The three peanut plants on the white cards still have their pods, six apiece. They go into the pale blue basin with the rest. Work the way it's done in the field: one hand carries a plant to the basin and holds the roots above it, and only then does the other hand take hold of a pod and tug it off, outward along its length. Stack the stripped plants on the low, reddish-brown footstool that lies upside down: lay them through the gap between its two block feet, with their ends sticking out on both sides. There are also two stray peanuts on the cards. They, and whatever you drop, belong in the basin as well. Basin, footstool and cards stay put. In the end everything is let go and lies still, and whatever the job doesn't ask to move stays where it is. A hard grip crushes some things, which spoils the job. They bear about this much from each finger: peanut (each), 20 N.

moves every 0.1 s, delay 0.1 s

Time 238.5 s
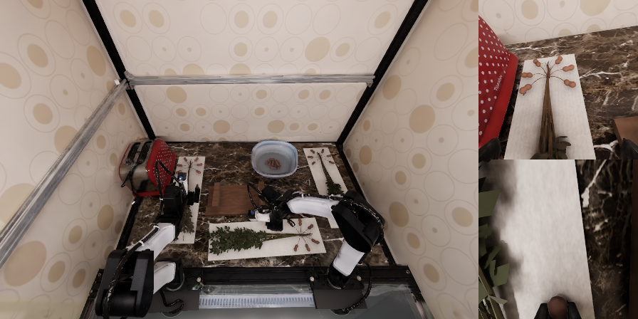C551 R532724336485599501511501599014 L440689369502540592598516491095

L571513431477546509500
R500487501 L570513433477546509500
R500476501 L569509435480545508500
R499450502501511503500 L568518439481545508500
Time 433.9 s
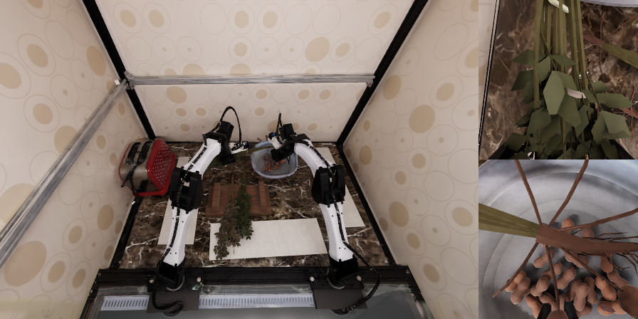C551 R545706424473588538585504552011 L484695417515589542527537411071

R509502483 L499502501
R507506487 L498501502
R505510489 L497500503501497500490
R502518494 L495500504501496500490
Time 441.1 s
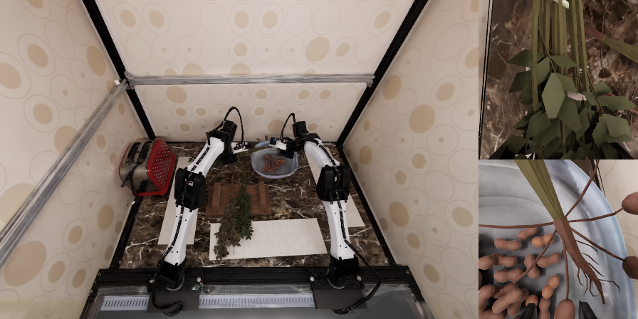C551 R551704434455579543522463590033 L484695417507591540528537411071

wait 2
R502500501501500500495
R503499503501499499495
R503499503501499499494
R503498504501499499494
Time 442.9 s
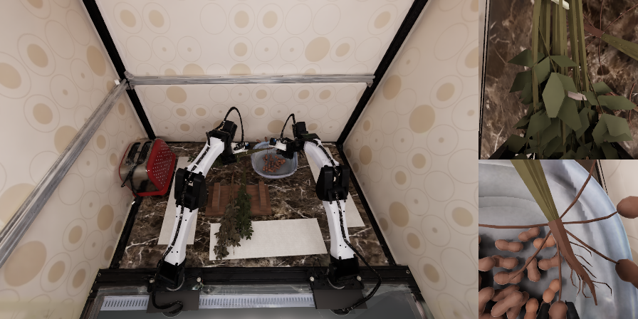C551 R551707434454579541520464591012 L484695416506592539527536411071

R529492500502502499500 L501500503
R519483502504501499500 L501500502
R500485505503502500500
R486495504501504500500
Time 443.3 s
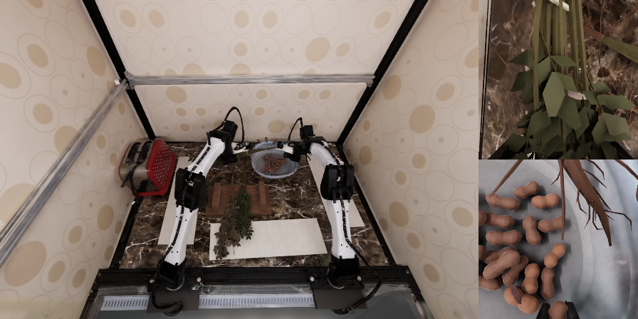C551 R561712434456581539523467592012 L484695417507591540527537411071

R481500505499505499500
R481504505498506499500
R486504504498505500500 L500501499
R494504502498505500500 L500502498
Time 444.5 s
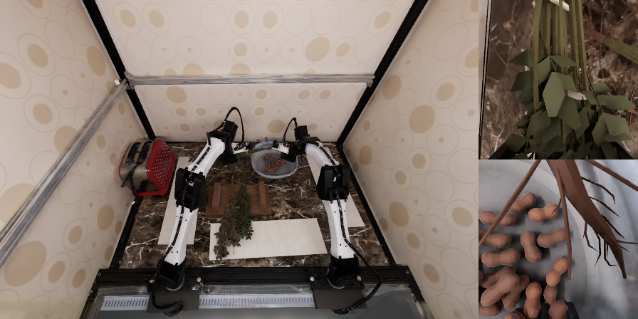C551 R557714435460582540528469591012 L484695417507591540527537411071

R499498502
hold
hold
hold
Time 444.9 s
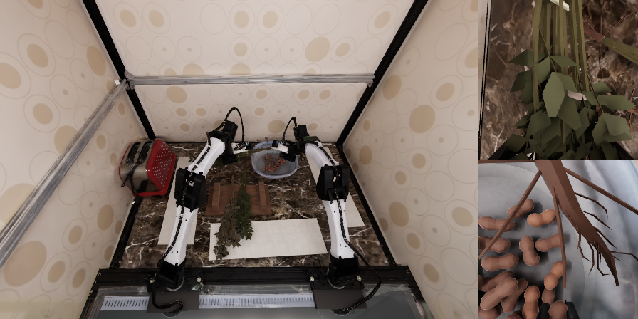C551 R556713435459582541528469591012 L484695417507591540527537411071

hold
hold
hold
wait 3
R501489500500500500522
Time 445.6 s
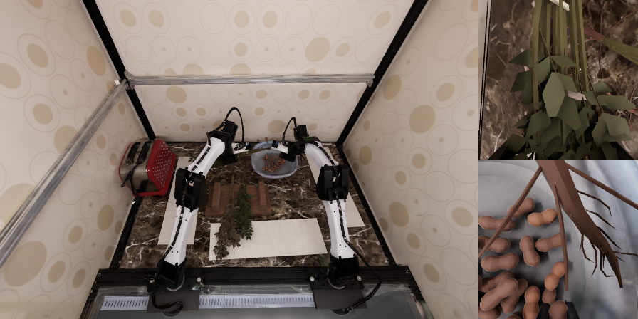C551 R556713435459582541528469591012 L484695417507591540527537411071

R501479500500500500522
R501473499497508503513
R501475495493515506500
R502478492487528512500
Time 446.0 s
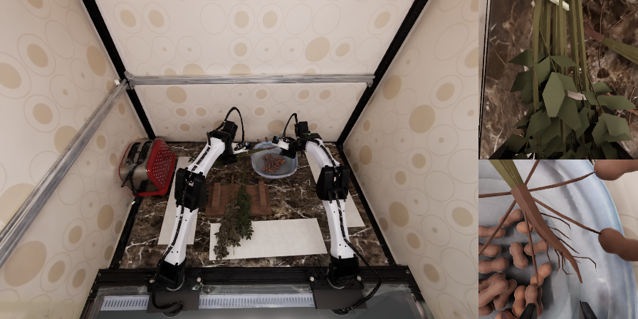C551 R556707437459580544531467589034 L484695417507591540527537411071

R501472492485538517500
R500461494484546520500 L501496499
R499451494485550521500 L501492498
R498446493486552522500 L502488494500502501490
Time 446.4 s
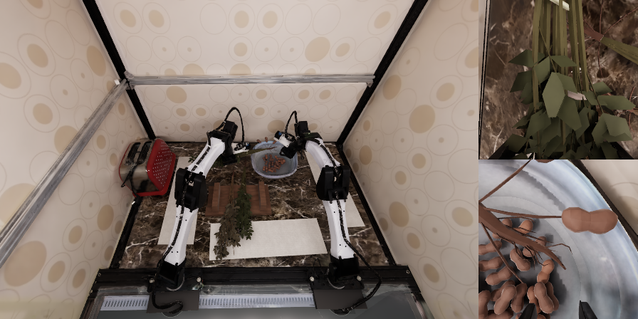C551 R557706436464582544563487576034 L484695416507592539527536411071

R500444492487553522500 L503483491501503501490
R502447487487553522500 L506480486503506502490
R504452483488554522500 L509478480504508502490
R505459476487554522500 L513484477504511503490
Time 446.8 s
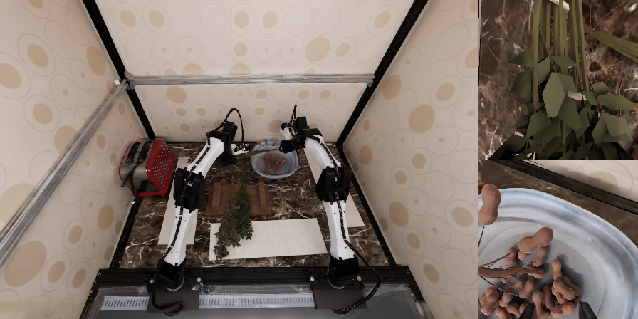C551 R556698435471583547592511537034 L484694413506593537526534410071

R506466470486554522500 L516491479506512503490
R506471469486554522500 L514500485506510503490
R507475467486554522500 L511505489506509503490
R507477467487554521500 L508502498506507502490
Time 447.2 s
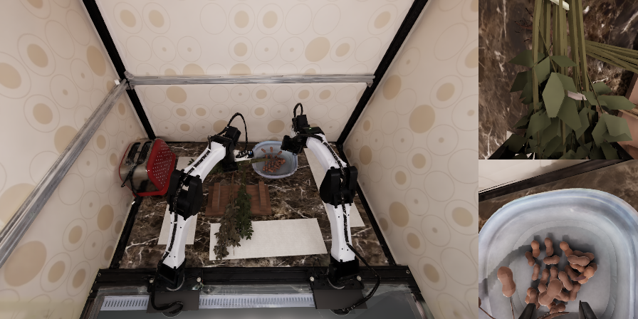C551 R557692427478585547593532484034 L487694403507593535516534407071

R507478467487553520500 L506499503506505502490
R504483476491541515500 L505493507507503501490
R502491483494530511500 L504491507506503501490
R500501490496519506500 L504491505505502501490
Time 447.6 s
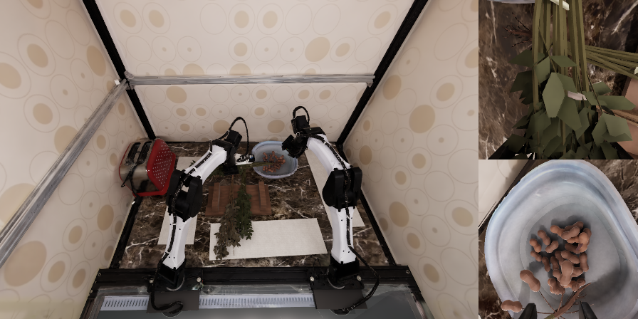C551 R557690421484588544569542442034 L488697401508593536513535407071

R498506496498511503500 L503491505505502501490
R498499499501506500500 L503491504505502501490
R499499499502504499500 L503491504504502501490
R500500497501502498500 L502493503503502501490
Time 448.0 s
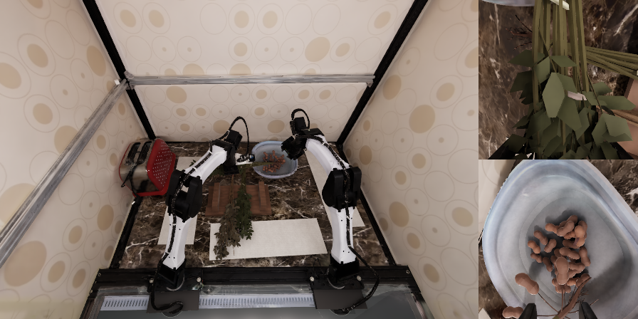C551 R557692420484589543560544433034 L489696402508592538512537408071

R501499497 L502495503
R502496497 L501497503
R502496497 L500497503
R501496497 L501497503
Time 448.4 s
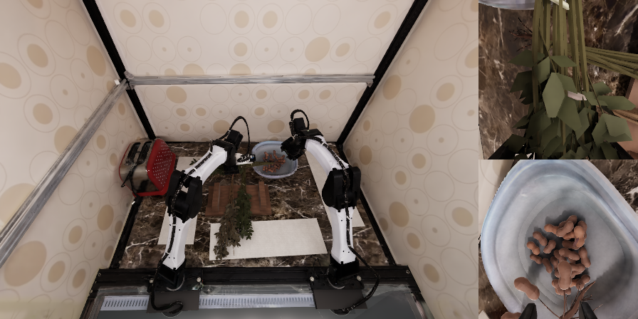C551 R557693420485589543560543432034 L489695402508592539511538408071

R501494497 L501497502
R500491499 L501498502
R501490500
R501491500
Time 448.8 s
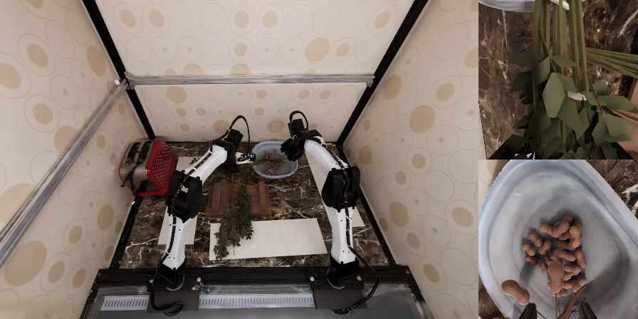C551 R557694419487589543560542432034 L489694403508591540511539409071

R500493500
R500496500
hold
R500502500
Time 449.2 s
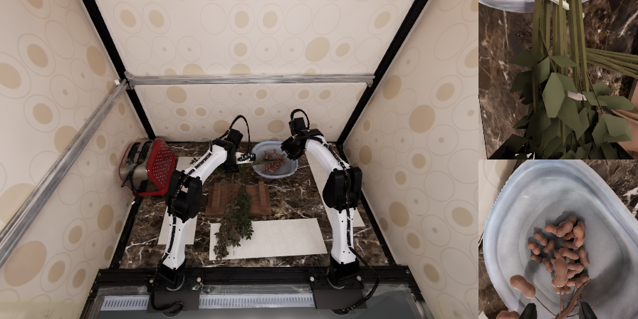C551 R557691419487588545560543432034 L489694403508591540511539409071

R500502500
R500502500
R500502500
R500502500
R500502500
R500502500
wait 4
R498513505499500501500
R496525510498500502500
R495532513
R494538516
R495529512
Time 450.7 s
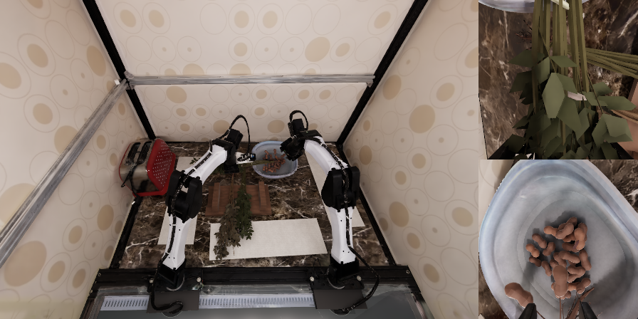C551 R556696421486589544560543432034 L489694403508591540511539409071

R496516510
R497505508
R498502507
R498504506
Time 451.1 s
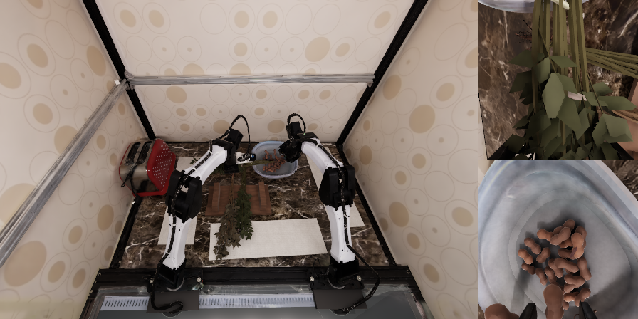C551 R556700422486589543560542431034 L489694403508591540511539409071

R498504505
R499505505
R499506503
R500506501
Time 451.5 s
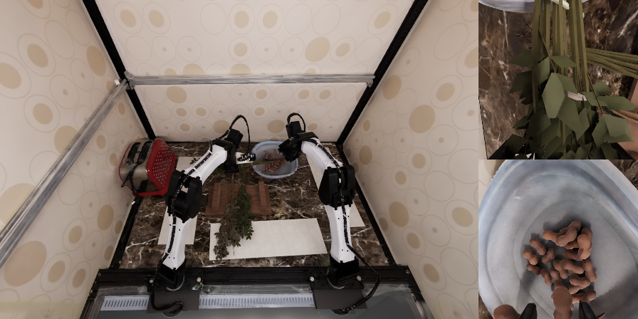C551 R555700423485589544559543432034 L489694403508591540511539409071

R501503500
hold
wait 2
R501501500500500500495
R501502500500500500495
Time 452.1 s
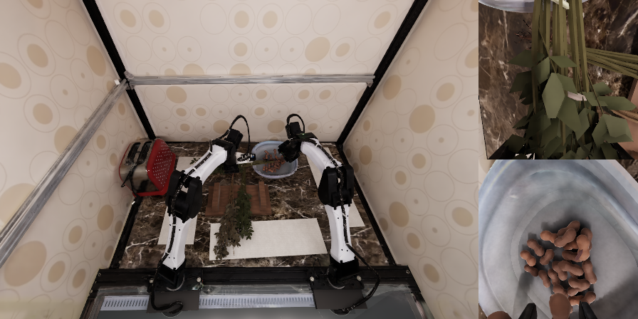C551 R555701423485589543559543432033 L489694403508591540511539409071

R501502501500500500494
R501504500500500500494
R501504500500500499494
R501504500499500499494
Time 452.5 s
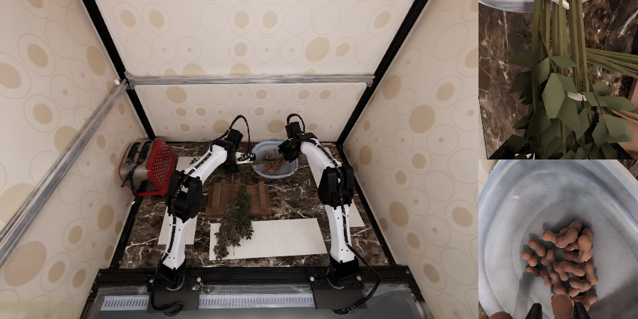C551 R555701424485589544559544432024 L489694403508591540511539409071

R501505498499500499494
R502505498499500499494
R502503498499500499494
R502503498499500499494
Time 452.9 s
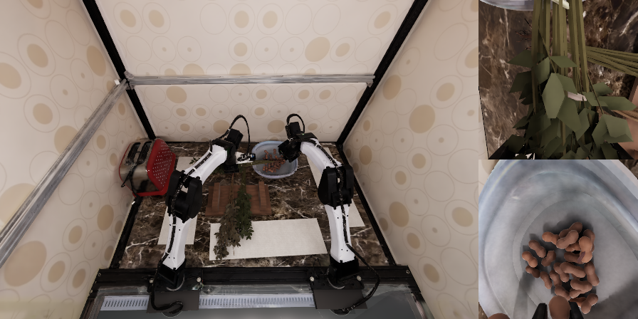C551 R555702424485589544559544432016 L489694403507591541511540409071

R501503498499500500495
R501503498
R507503503
R512502508
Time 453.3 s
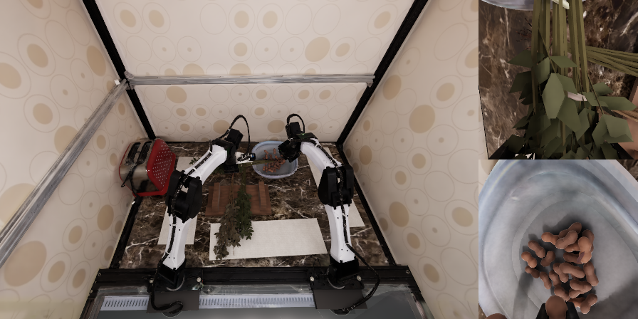C551 R555702424485589544559544432012 L489694403507591541511540409071

R517501512
R522499516
R522498514 L500499498
R520498511 L499498497
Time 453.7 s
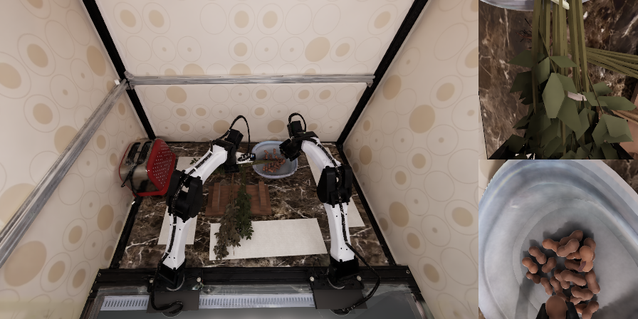C551 R558702427483589543558544432012 L489695403507591540511539409071

R507511503501489494500 L499498499
R497523500503478491500 L500497500
R491531498504473489500 L500497501
R489533498505471489500 L500497501
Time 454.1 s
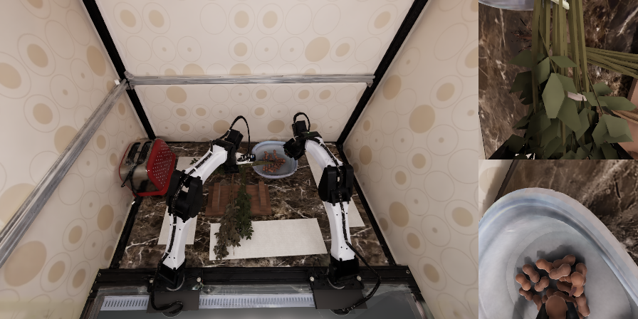C551 R563707429485589543565542437012 L489695403507592539510538408071

R489516503506478493500 L500497501
R489503506507485496500 L500497500
R490497506505491499500 L500497501
R492498502503494499500 L500497501
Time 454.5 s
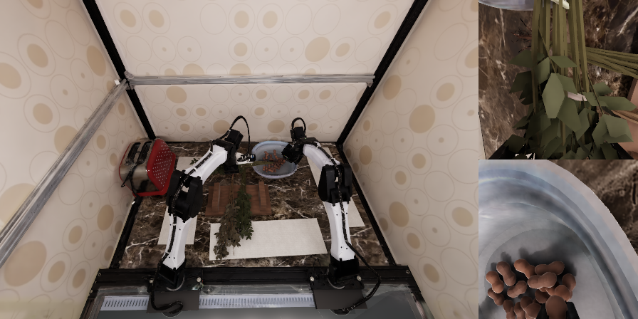C551 R562713429484589543578538450012 L489695403507592539510538408071

R492498500502495500500 L500497501
R493498500501496500500 L500497501
R494498499 L500497501
R496497499 L500497500
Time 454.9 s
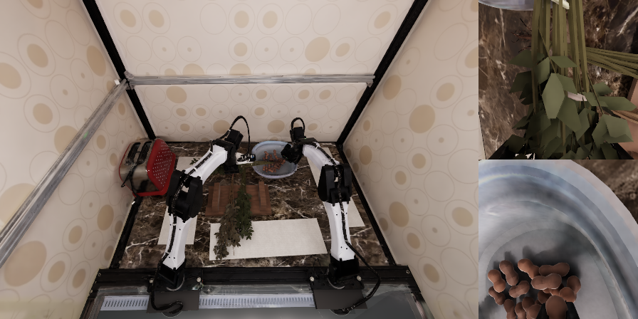C551 R561713429483588543580538454012 L489695403507592539510538408071

R498497500 L500498500
R500498500 L500498500
R500498500 L500498501
R501498500 L500498501
R501498500 L500498500
R500498500 L500498500
R500498500 L500498500
R500498500 L500498500
R500498500
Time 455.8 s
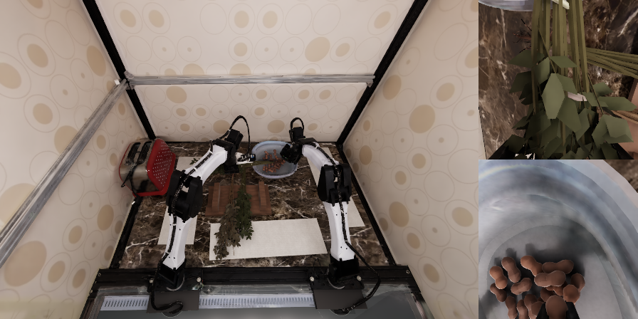C551 R560713429482588543580539455012 L489695403508591540510539408071

R501498500
R501498500
R500498500
R500498500
R500498500
hold
R501498500
hold
R500487500500500500522
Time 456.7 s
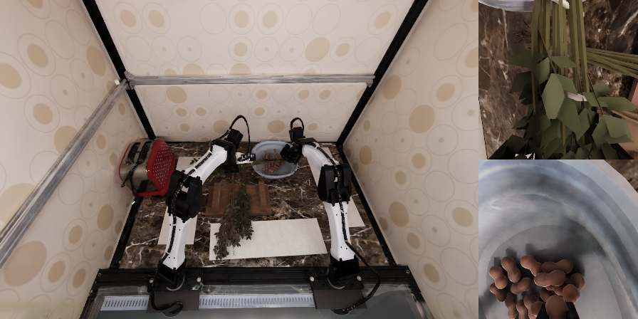C551 R560713429482588543580538455012 L489694403508591540510539409071

R501476500500500500522
R501466500503497499513
R502463497505494499500
R504453489508486496500
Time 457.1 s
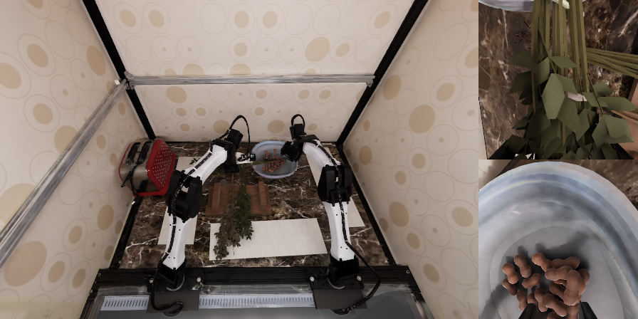C551 R560708430482588544581539456034 L489694403508591540510539409071

R506439486512479495500
R500435484515475494500
R493438484517472493500
R479462484516473493500
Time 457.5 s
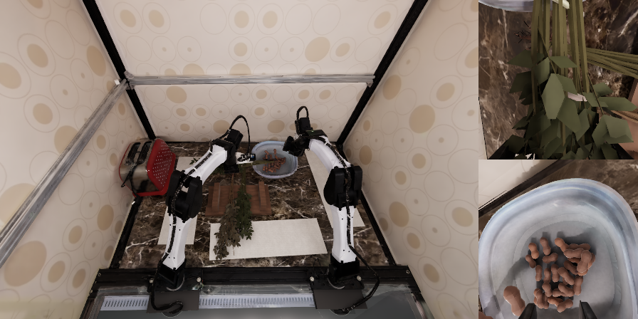C551 R559690425476584550589540476034 L489694403508591540510539409071

R465483486515474493500
R465508497510481495500
R467521508508487497500
R477527519506493499500
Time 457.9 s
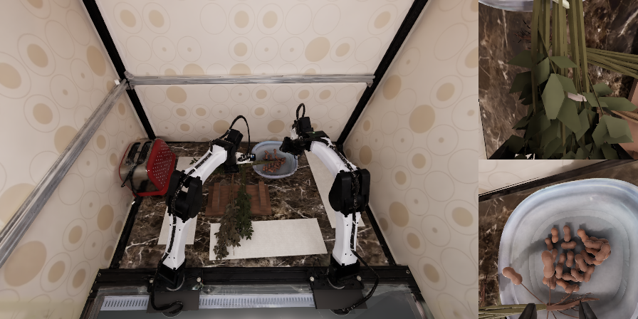C551 R551685420470580552593536499034 L489694403508591540510539409071

R485540524504497499500
R488545522
R488541518
R491525513
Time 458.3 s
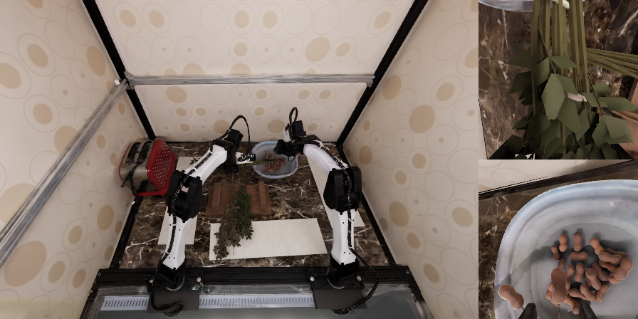C551 R546693424468579553593536504034 L489694403508591540510539409071

R495512511503500500500
R498507510
R499508508
R499508507
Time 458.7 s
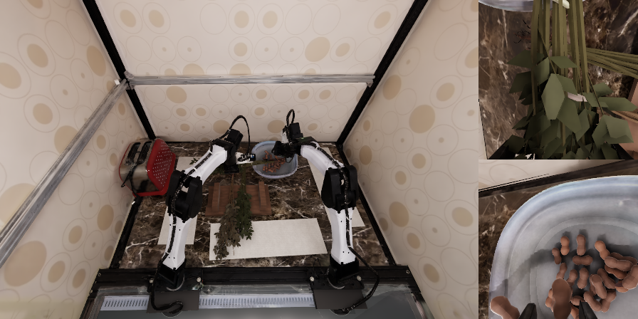C551 R545695426467578553593536505034 L489694403508591540510539409071

R499509507
R499509505
R500508504
R500504502
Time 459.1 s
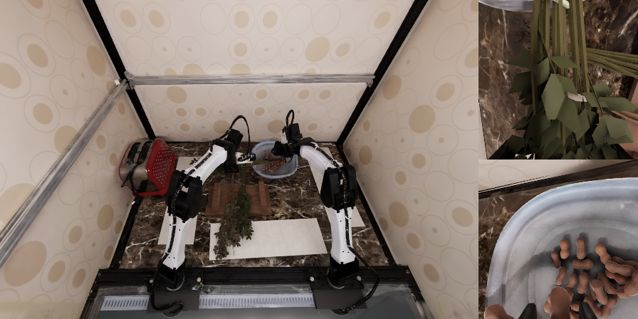C551 R545697427468578554593536505034 L489694403508591540510539409071

hold
R500498501
hold
hold
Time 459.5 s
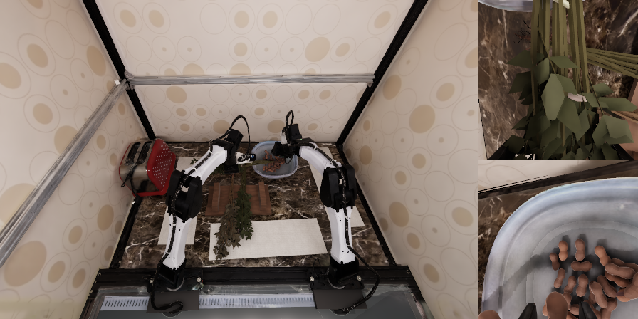C551 R545698428468577554593535505034 L489694403508591540510539409071

hold
R499499500500500500495
R499499501500500500495
R499499502500500500494
R499501502500500500494
R499504500499500500494
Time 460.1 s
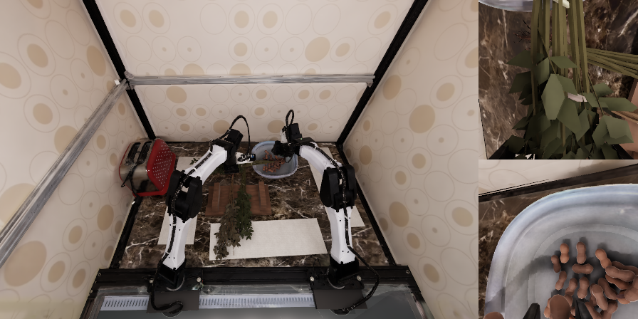C551 R544697429468577556593536505027 L489694403508591540510539409071

R500506498498499499494
R500506498498499499494
R500505498498500499494
R500505497498500500494
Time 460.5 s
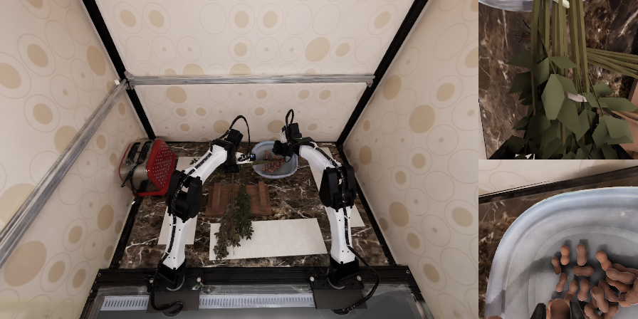C551 R544697429468577556593535505018 L489694403508591540511539409071

R500504497498500500494
R499504497498499500495
R499503498
R499500505
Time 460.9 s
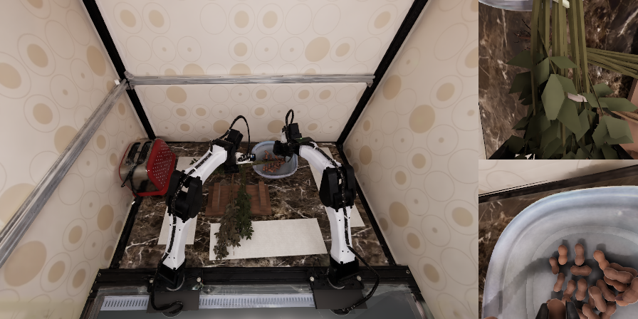C551 R545697429469577555594535505013 L489694403508591540511539408071

R500498512
R500495518
R503494520
R505494517 L502500498
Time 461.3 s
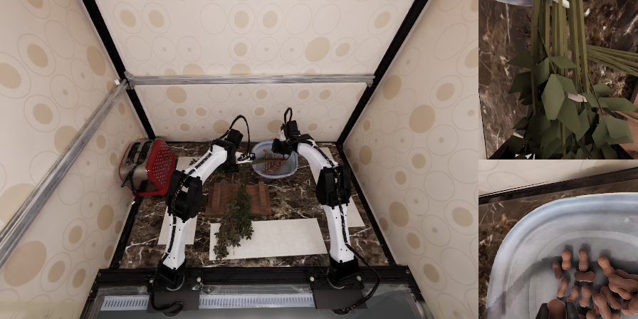C551 R543697432468578553593535505013 L488694403506591541513540409071

R506495513 L503501496499504500490
R508508506500499501500 L502501498
R511520505498498503500
R514538507497497505500 L499499501
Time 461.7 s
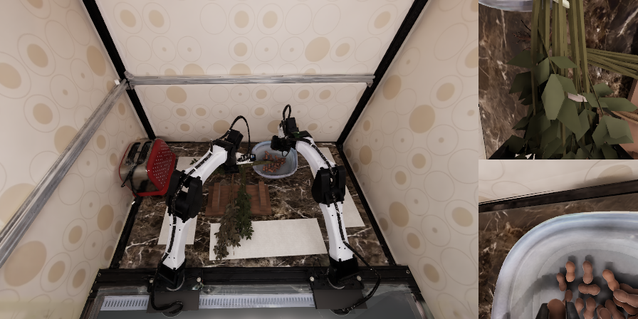C551 R542696436467577554593536506013 L489695402508591540510539408071

R516552509497496507500 L498498501
R513549507497495506500 L498498501
R509536507499495506500 L498498501
R503513507503496504500 L499499502
